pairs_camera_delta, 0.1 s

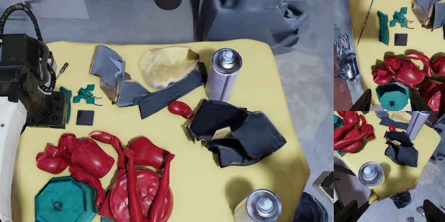R 265 163 696, -45 -21 87, 71 -68 21, 93. L -242 12 839, 0 20 98, 100 3 -1, 53. Camera 953, 0 -37 -93

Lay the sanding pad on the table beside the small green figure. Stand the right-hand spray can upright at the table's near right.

R: position x=-10 y=+7 z=-8 rotation rx=-2.3 ry=-2.8 rz=+0.0 grip=+1 | L: position x=+0 y=+15 z=-6 rotation rx=-2.3 ry=+0.1 rz=+0.5 grip=+1
